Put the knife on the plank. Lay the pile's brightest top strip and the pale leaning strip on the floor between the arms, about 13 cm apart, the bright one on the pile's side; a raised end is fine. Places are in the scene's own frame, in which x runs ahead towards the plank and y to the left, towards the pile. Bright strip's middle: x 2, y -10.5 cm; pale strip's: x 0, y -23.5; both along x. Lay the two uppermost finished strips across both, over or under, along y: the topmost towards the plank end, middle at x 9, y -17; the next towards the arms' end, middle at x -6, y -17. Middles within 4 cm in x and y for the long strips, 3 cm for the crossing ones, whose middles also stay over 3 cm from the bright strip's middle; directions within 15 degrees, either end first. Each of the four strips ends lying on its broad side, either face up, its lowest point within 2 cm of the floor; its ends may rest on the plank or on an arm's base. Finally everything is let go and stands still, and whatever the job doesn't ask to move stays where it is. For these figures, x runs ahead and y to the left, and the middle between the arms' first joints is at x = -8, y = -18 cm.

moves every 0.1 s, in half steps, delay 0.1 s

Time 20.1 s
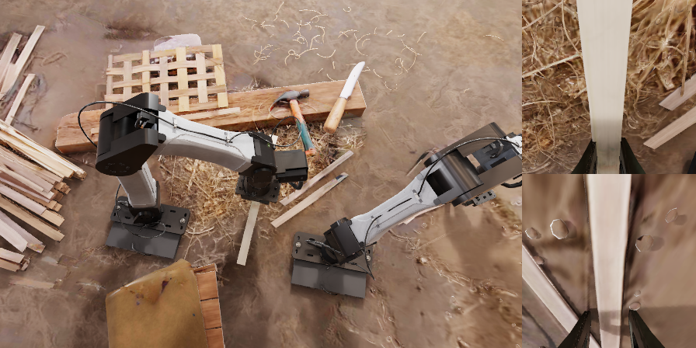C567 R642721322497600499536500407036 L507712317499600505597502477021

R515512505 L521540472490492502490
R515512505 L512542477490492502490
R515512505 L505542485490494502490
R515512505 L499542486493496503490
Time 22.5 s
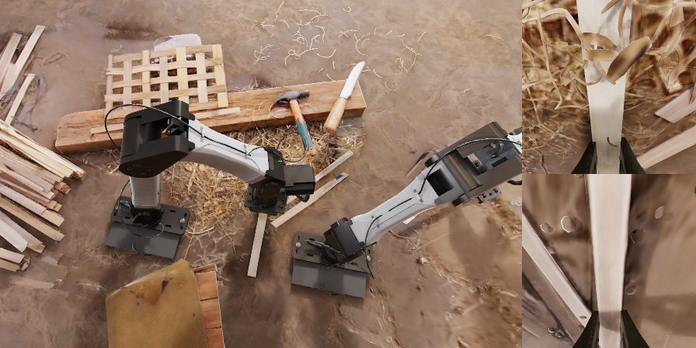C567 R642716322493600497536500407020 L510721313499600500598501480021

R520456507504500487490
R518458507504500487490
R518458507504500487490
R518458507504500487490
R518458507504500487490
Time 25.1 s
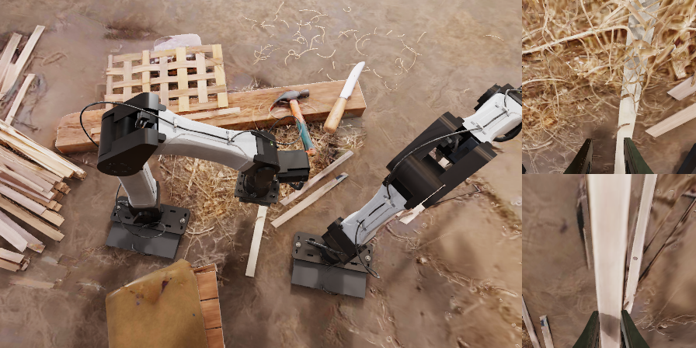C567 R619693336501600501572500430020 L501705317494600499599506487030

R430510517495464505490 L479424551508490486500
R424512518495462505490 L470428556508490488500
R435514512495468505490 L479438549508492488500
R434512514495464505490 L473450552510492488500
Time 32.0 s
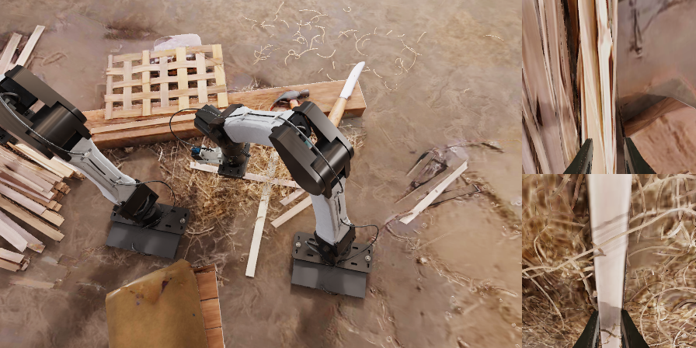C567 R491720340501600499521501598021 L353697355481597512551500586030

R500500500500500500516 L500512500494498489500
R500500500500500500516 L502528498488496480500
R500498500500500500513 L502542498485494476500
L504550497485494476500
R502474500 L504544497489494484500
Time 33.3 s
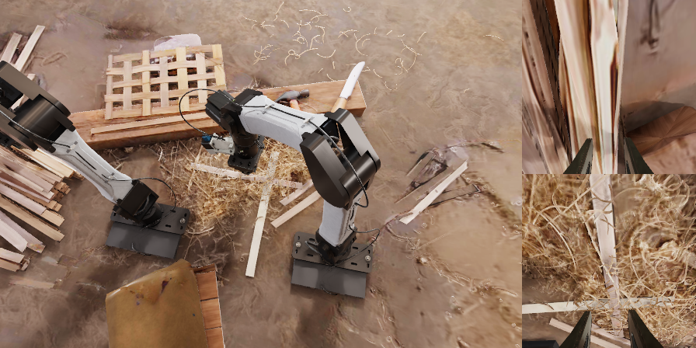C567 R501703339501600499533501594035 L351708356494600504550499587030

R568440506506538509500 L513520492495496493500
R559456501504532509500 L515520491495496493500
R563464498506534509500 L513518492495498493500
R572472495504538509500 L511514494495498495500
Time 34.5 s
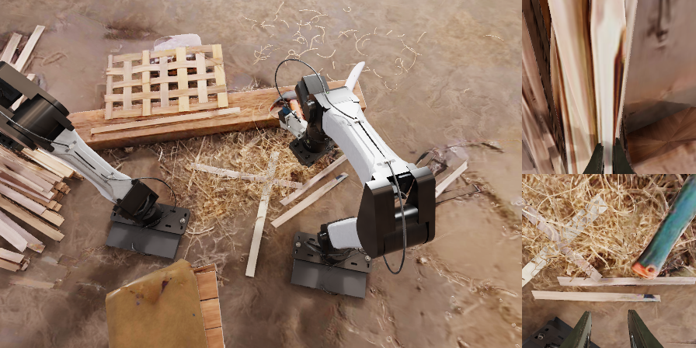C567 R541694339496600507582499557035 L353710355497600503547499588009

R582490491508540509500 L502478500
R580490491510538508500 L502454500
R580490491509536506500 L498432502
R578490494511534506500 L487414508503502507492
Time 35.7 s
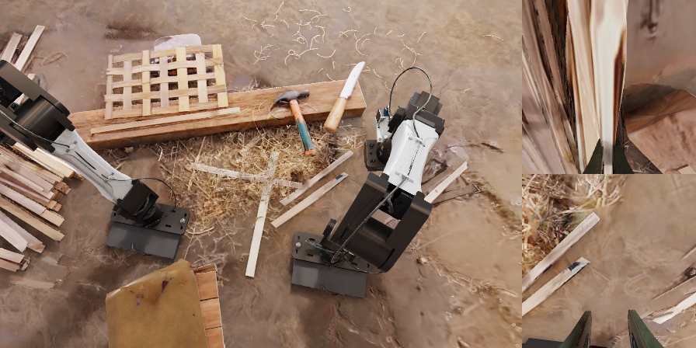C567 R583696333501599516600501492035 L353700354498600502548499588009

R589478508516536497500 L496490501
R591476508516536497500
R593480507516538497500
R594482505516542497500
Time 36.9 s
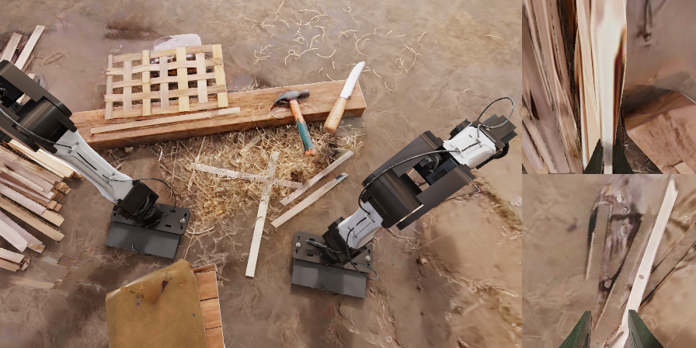C567 R622703332516596522579500439035 L353699354496600502548500588009

R550498495507524495500
R548494497507522495500
R548494497507522493500
R544494498505520495500
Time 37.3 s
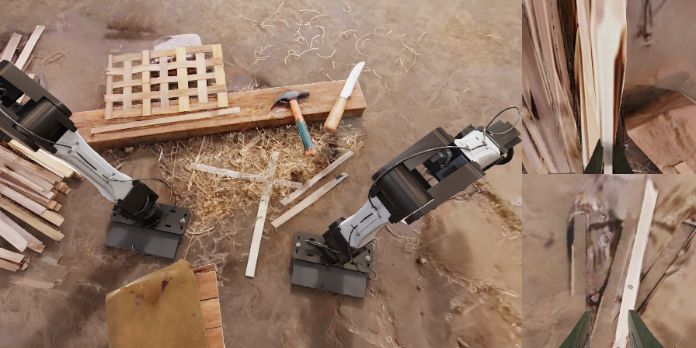C567 R628707332519596521573501431035 L353699354496600502548500588009

R540492495505518495500
R542490496505518493500
R542488498505516493500
R538488497505514495500
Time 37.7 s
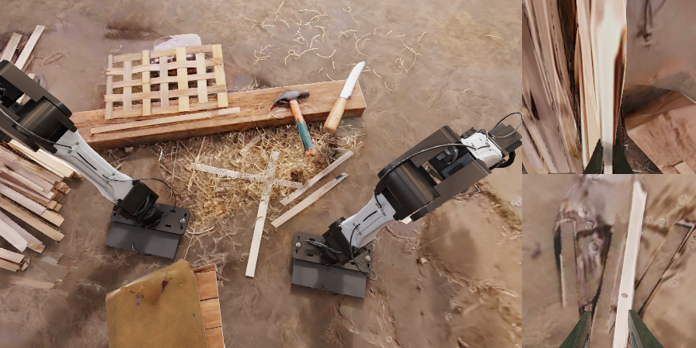C567 R630709332520596521570501428035 L353699354496600502548500588009

R538486497505514493500
R540486497505514493500
R540486499505516493500
R536486497505514493500
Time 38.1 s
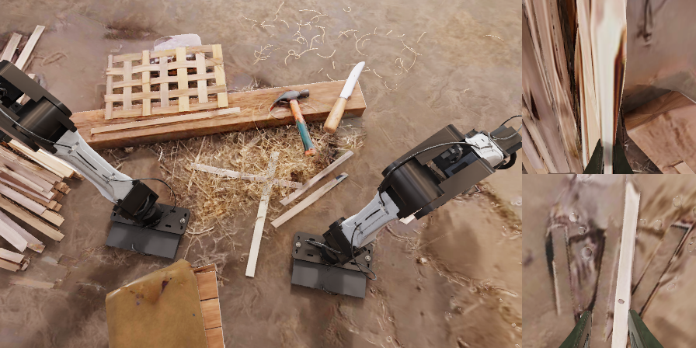C567 R632711332521596520567501426035 L353699354496600502548500588009

R532482498505512493500
R528480499505510493500
R526480497505508495500
R526480497505508495500
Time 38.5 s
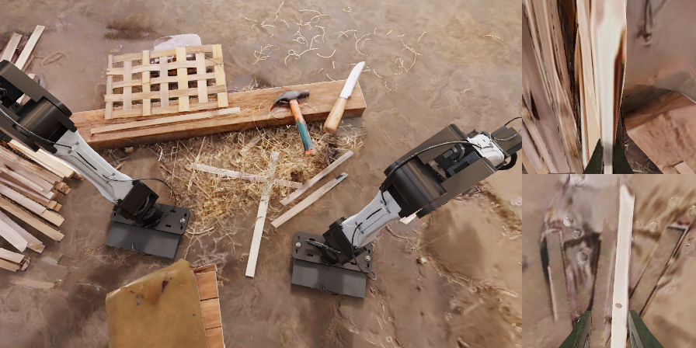C567 R633711332522595520566501425035 L353699354496600502548500588009

R526480497505508495500
R520482498503506495500
R510488500
R504494501
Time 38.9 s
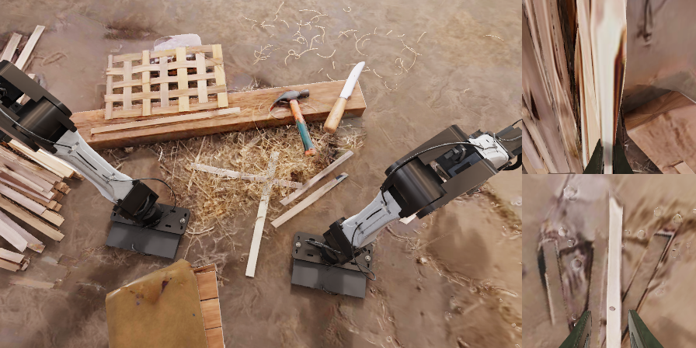C567 R636709331524595521564501423035 L353699354496600502548500588009

hold
hold
hold
hold
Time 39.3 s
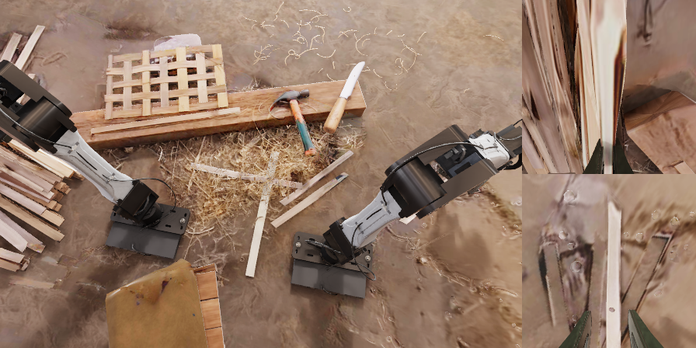C567 R636708332525595521564501423035 L353699354496600502548500588009

R497508496492502510500 L523496502500506498492
R497518493485502519500 L543492504500510498492
R496532491476502527500 L569484508500516498492
R494542491473502531500 L581474511502520502492
R497544493475502527500 L586472513502522502492
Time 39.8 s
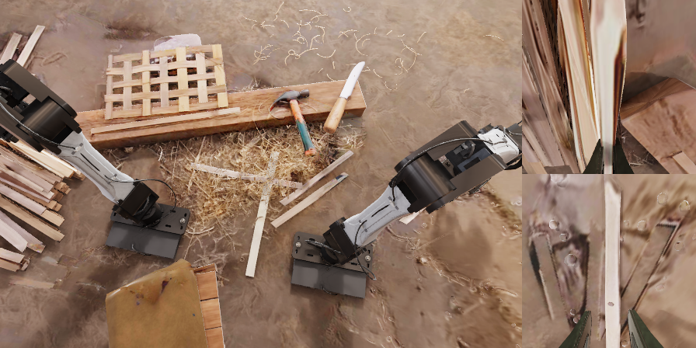C567 R635712329510599510562502422035 L361698355498600501552500585009

R497544496480502522500 L585478511502522500492
R497540496484500515500 L587486510500524500492
R496538499490500510500 L591492508500524498492
R494536501493498505500 L591492506500522498492
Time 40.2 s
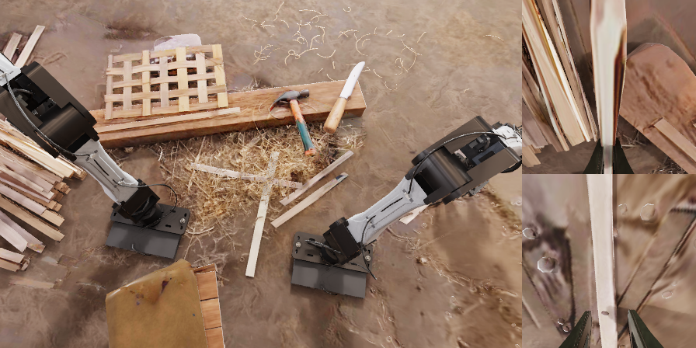C567 R636718328500600501560501420035 L375695357497600502562500578009

R492534501 L586494504500522498492
R492524501 L588496504500520498492
R490518502 L590498504497520496492
R488514500 L590498504497518496492
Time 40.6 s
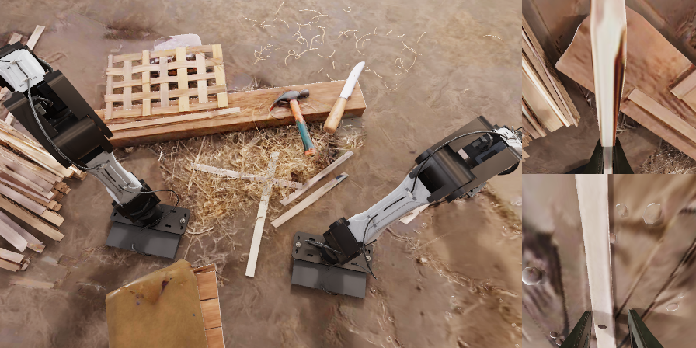C567 R637721328500600500560501420035 L389694359497600503572500569009

R488514500 L588500504497518496492
R488514500 L588502502498516498492
R488514500 L587502500498516498492
R486514501 L589502498498516498492
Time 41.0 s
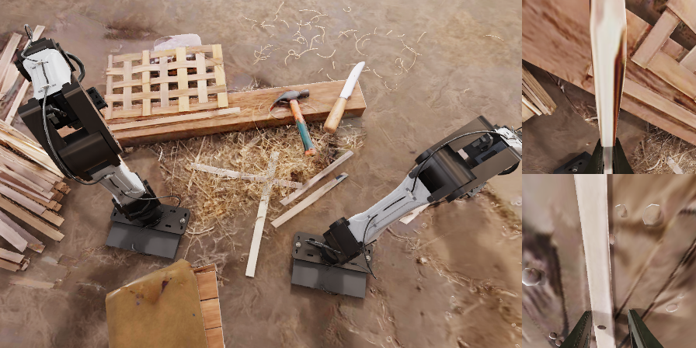C567 R637721328500600500560500420035 L404693361498600504580500560009

R486512501 L587502498498514498492
R486510501498498502465 L585502498496514499492
R488510500498498502465 L583504497496514499492
R486504499499500504482 L582504495496514499492
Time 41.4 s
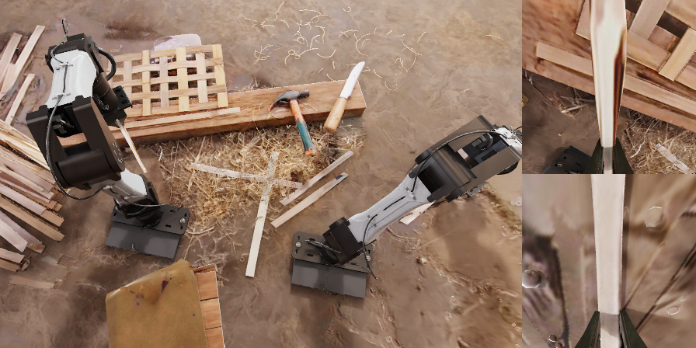C567 R637721328500600500561500420018 L420693363499600504587499548009

R485504497499500504482 L582504493496514499492
R487504498499500504482 L582502493496512499492
R486504499 L582504491494512499492
R487490498 L581504487494512499492
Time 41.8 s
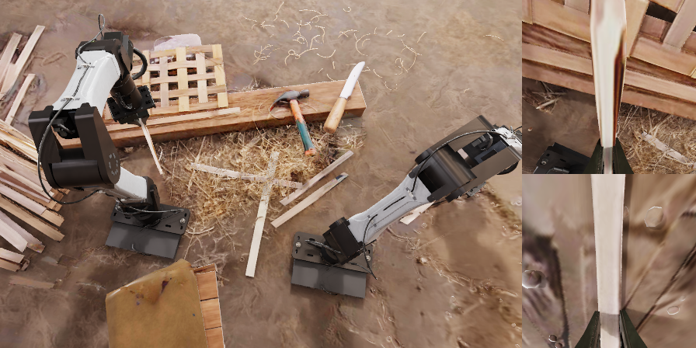C567 R637721328500600500561500420018 L435693364500600504592499538009

R487476498 L580504483496512501492
R490454500 L580504479496512501492
R497434505 L578504473496512501492
R508424509505498493490 L575504468494512501492
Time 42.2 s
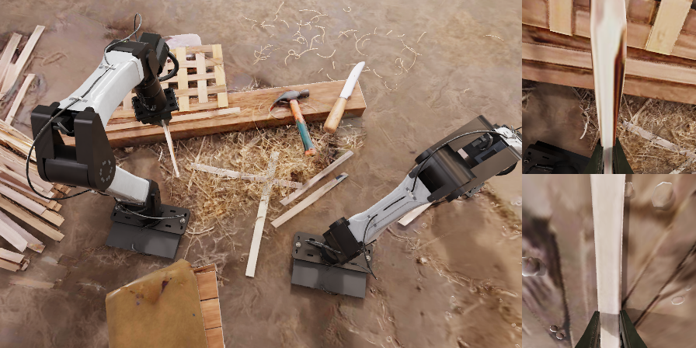C567 R633720327494600497560501420018 L447693362500600504596499529009

R517418515508498488490 L573504464494512501492
R519428515508498486490 L570502461494512503492
R519442513508498488490 L569502457496514503492
R514456512506498489490 L567502453496514503492
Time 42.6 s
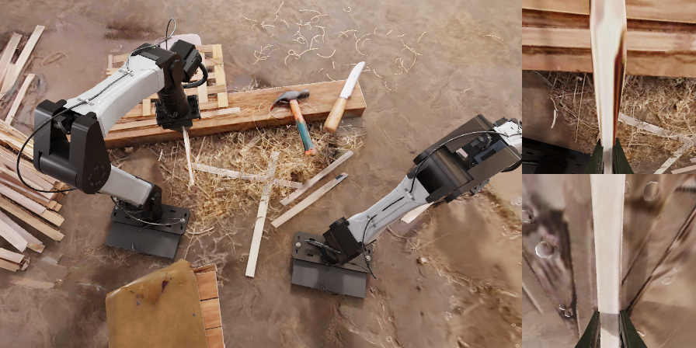C567 R634715327495600497560501420018 L461693357501600503598499517009

R512460510506498491490 L562504452496512503492
R512460510506498491490 L560504448496512503492
R512460510506498491490 L557506445496512503492
R510464510506498491490 L551510438497512505492
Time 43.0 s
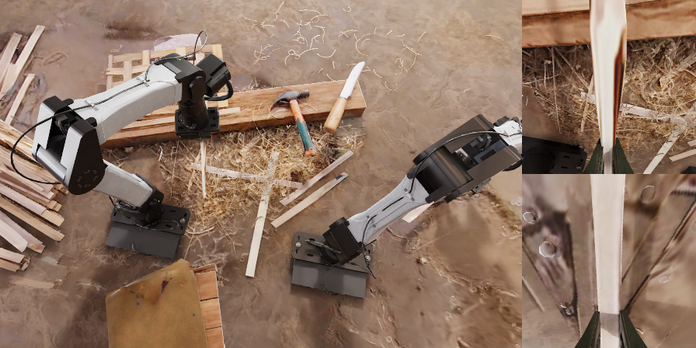C567 R635713327496600498560501420018 L473693348501600502600498506009

R507476507505498493490 L547512434495512505492
R501492504 L538518430495512505492
L531524427495514505492
L516530424495514505492
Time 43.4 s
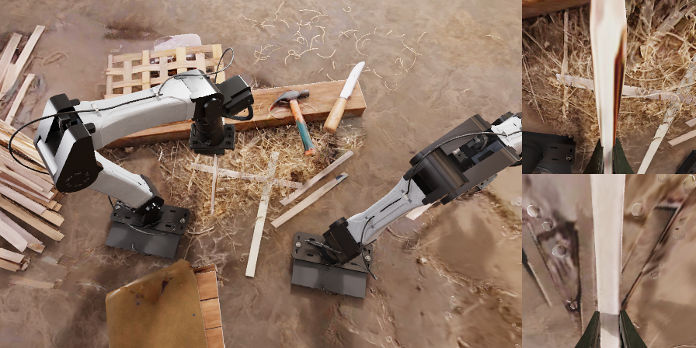C567 R636709328500600500561500420018 L481695336500600501600500493009

L508532421496514503492
L494536424498514502492
L488538427498512500492
L485546442498508502492
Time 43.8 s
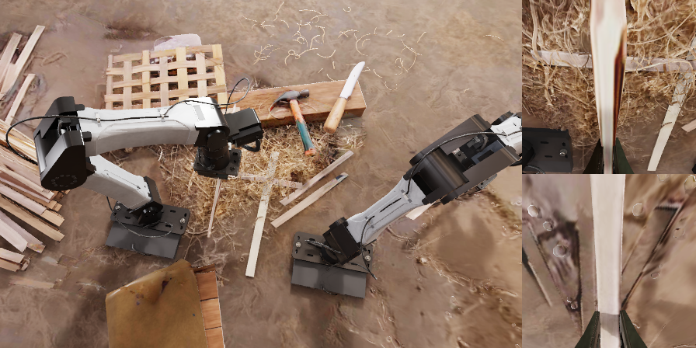C567 R636709328500600500561500420018 L482700325500600501599500483009

L487552454498506502492
L488556470
L488556480
L490552490
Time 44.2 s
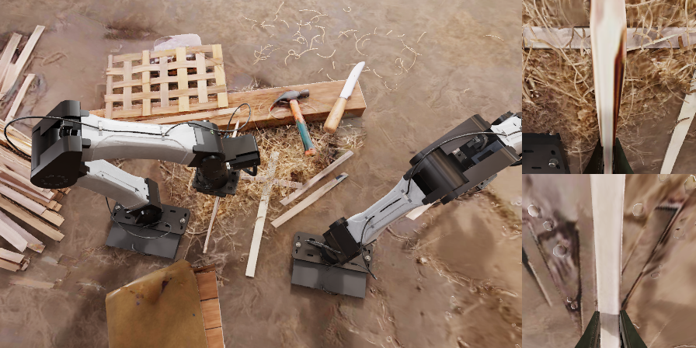C567 R636709328500600500561500421018 L481708319501600501598499481009

L488548492497500507492
L489538494497502507492
L486532492497502507492
L491530494497502507492
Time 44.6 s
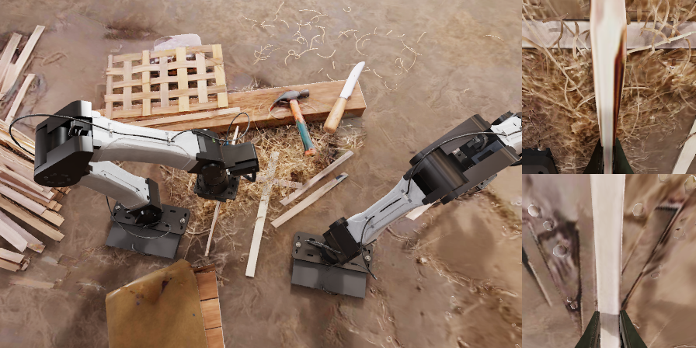C567 R636709328500600500561500421018 L481714319502600501598498481009

L489530494497502507492
L489526494497502507492
L489524494497502507492
L491526494497502507492
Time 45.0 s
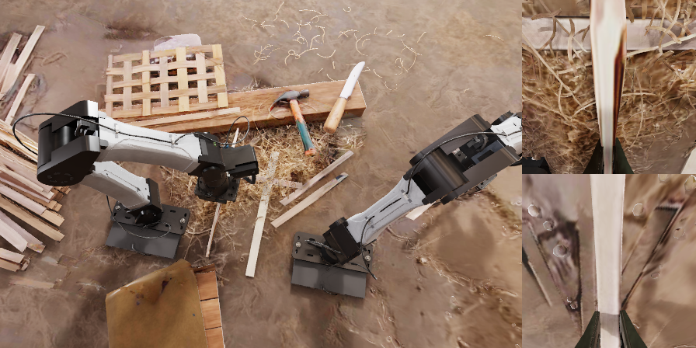C567 R636709328500600500561500421018 L481716319502600501598498481009

L489528494497502507492
L486524492497502507492
L486516492497502507492
L489512494497502507492
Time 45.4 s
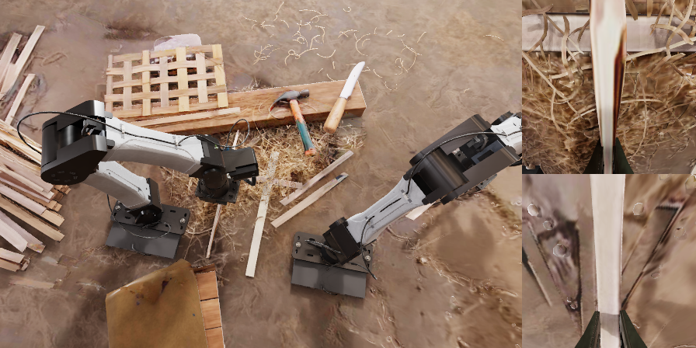C567 R636709328499600500561500421018 L481719319502600501598499481009

L491512494497502507492
L491510494497502507492
L491510494497502505492
L493508495
L495506495
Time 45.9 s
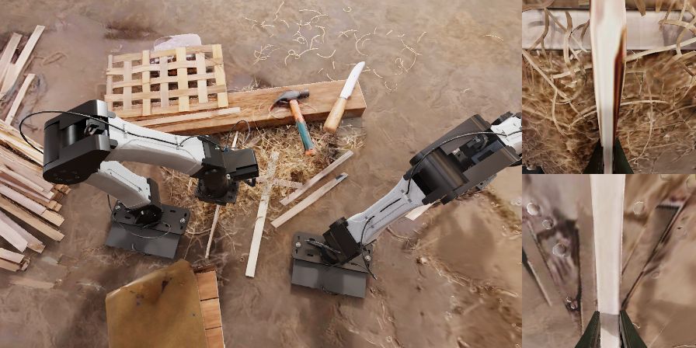C567 R635709328499600500561500421018 L480720319500600501598500481009

L499502496
hold
hold
hold
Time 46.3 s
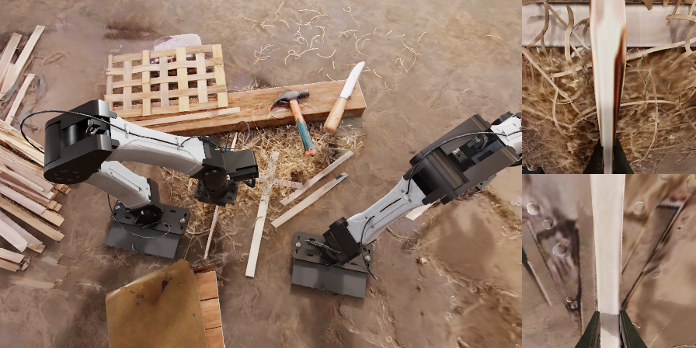C567 R635709328499600500561500421018 L480720318499600500598501481009

hold
hold
R483486505500494500490 L500500500500500500521
R463472509500486500490 L500500500500500500521
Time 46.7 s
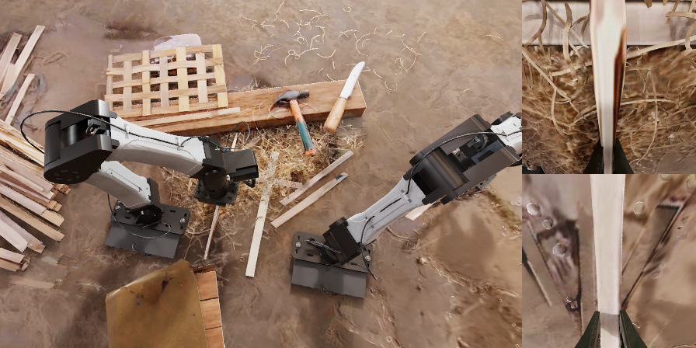C567 R634710328498600499562500422018 L480720318499600500598501481021

R446454516502478498490 L500500500500500500515
R443436521505474493490
R455440519505478493490
R450448517505476495490 L500478500
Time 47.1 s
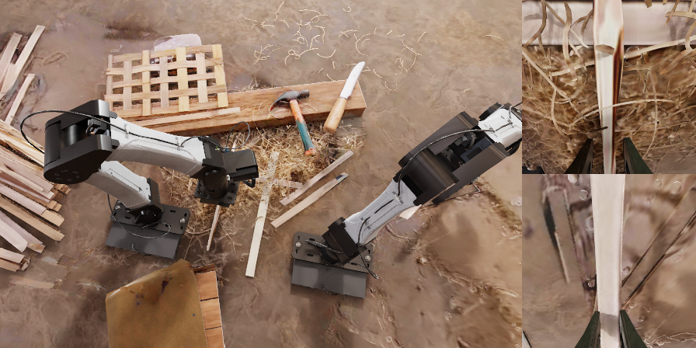C567 R625703331498600499571500429018 L480720318499600500598501481029

R442454517503474495490 L500458500
R452464513504478497490 L507454503
R456468514503478495490 L521432514506500489500
R454476513503478495490 L514416520506500489500
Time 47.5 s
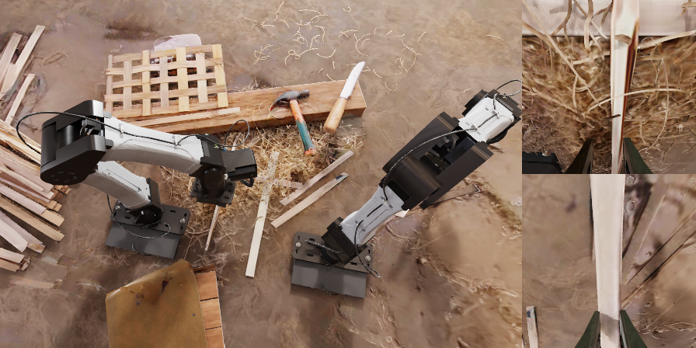C567 R616697334499600499579500439018 L477716318495600499598505480029

R450478513504478497490 L513412526508500488500
R446478516504476497490 L504418544512500486500
R442480517504474497490 L489426559516500489500
R450486513504478497490 L484438558519500490500
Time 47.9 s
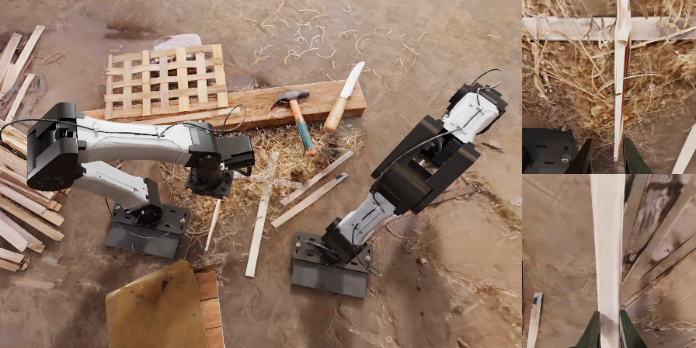C567 R607695336499600500587500451018 L475705321497600499598503481029

R444488515504476497490 L480442565521502490500
R436488516504474497490 L469444573523502492500
R450490513504480497490 L477454561521502492500
R450490515506480497490 L476452566523506494500
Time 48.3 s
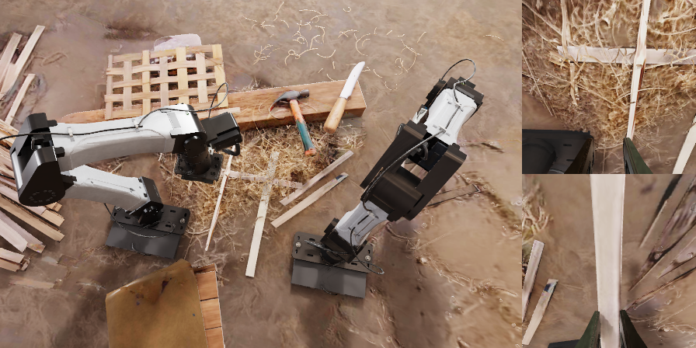C567 R596694339500600500593500464018 L470699329501600506598500482029

R444492515504476499490 L466450571522504496500
R452492513504480499490 L471454560520504496500
R450492515504480499490 L469452563522506496500
R440494515504478499490 L461450566524506496500
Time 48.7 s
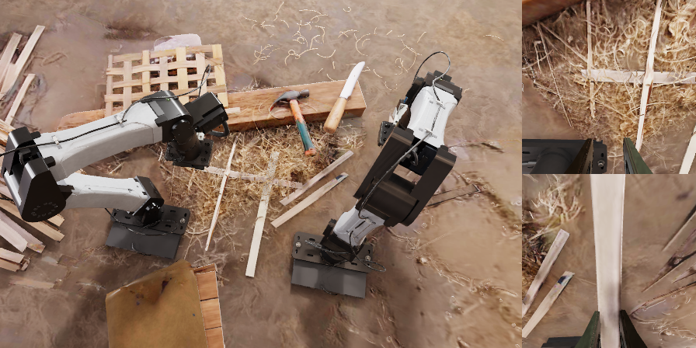C567 R588694341500600500597500475018 L465695336502599511598500482029

R450494513504482499490 L468454557522504496500
R448492514506480499490 L466450559522506498500
R440492517506478499490 L459446567522506498500
R452494515504484501490 L466452557520504498500
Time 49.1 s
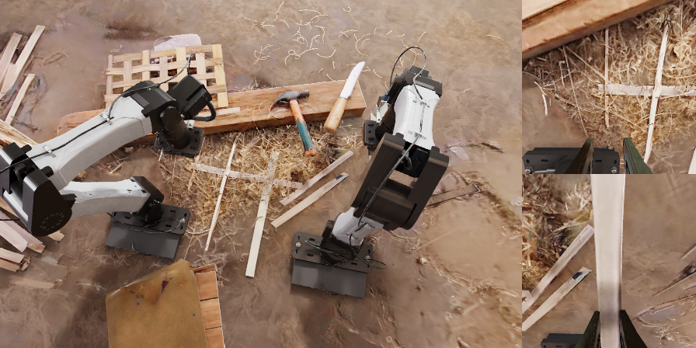C567 R577694343500600501600500491018 L459691344504598517599499483029

R450494515504484501490 L466450557520508498500
R440494515504482501490 L461446564522508498500
R448494514504484501490 L471450554520506496500
R445494512506484501490 L473452554520508496500
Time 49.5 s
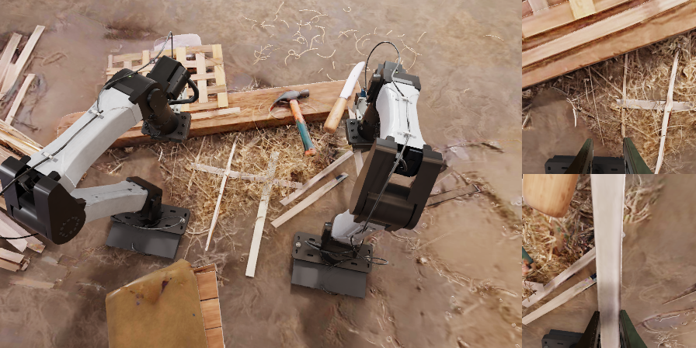C567 R568694345500600501600500506018 L453686352503597524598501483029

R437494512506482501490 L470452556519506494500
R419494511506476501490 L465448563521504494500
R417494511506476501490 L467448561520506496500
R418494507507476503490 L471452554518508497500
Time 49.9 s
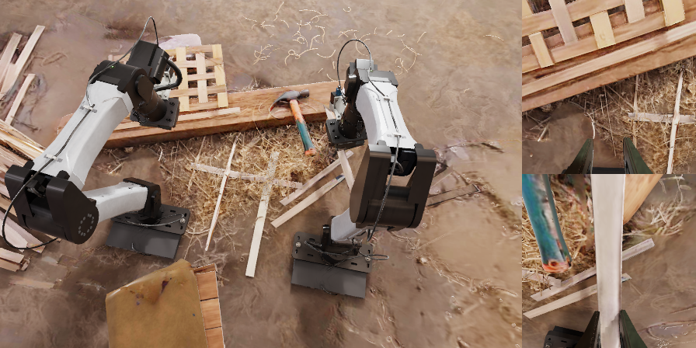C567 R555694346500600501597500522018 L447682360505595530599500483029

R417494503507476503490 L475454551518508497500
R418494497507476503490 L478456545515506495500
R416494495507474503490 L479458542515504495500
R419494489507474505490 L481458540516504497500
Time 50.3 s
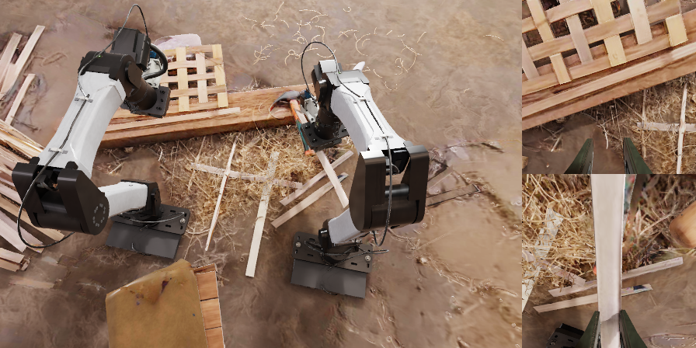C567 R541694345499600502591500541018 L442679366506594534598500481029

R418494485507476505490 L483460538516504497500
R421494478507476505490 L487464529514502497500
R420494476507476505490 L494470521510502498500
R423494470505476505490 L497472515509500496500
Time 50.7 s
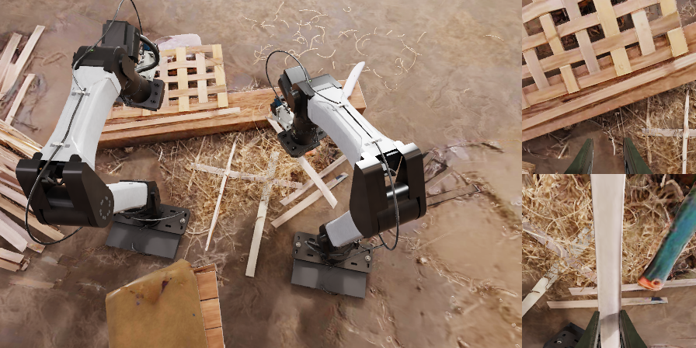C567 R528694341499600503581500558018 L441677369507593537598500479029

R423494468505476505490 L497474515509498496500
R426496463505476505490 L496474513510498498500
R427496459505474505490 L496474513510498498500
R432498454503476506490 L496478511508498499500
